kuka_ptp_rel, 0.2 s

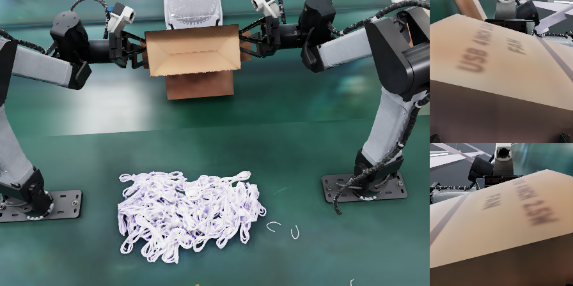R joints 20 107 49 55 -71 61, 328 -110 194, -2 100 -2, 45 -1 -89, 88. L joints -21 109 49 59 71 -62, 325 104 179, -3 -100 -1, -44 0 90, 85. Camera -235 -30 809, 43 -1 -90, -6 -100 -2

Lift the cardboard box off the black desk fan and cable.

R: PTP_REL {A1 0.43, A2 -3.10, A3 -2.41, A4 0.61, A5 0.30, A6 -3.78}
R: GRIP(87.2)
L: PTP_REL {A1 -0.36, A2 -1.90, A3 -0.76, A4 -0.48, A5 -0.28, A6 4.05}
L: GRIP(85.7)
